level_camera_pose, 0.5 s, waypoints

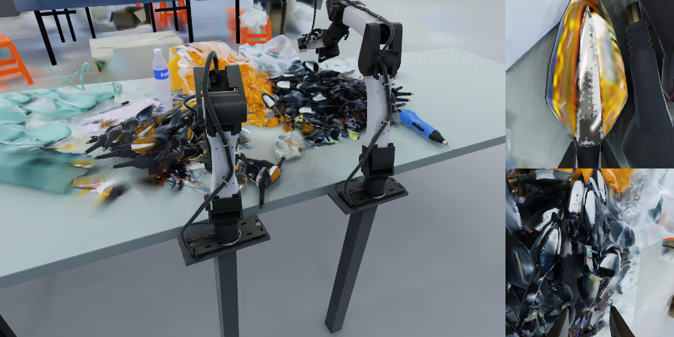R 254 430 1307, -21 77 60, -14 -63 76, 34. L -88 662 852, 7 99 15, 92 -1 -39, 20. Camera 678, 0 59 81, 100 -1 0
R564608577479577560486437576034 L478666463507599515592499461020

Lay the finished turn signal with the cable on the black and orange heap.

R566603569479577560486436576034 L477665463506599515592500461000
